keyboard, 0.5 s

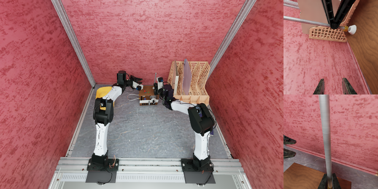R 118 686 669, -41 14 90, 91 0 41, 7. L 1 676 699, 86 24 45, -11 95 -30, 30. Camera 891, 1 77 63, 100 -1 0

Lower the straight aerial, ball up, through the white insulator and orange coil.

R> r2 w1 x7 L> x1
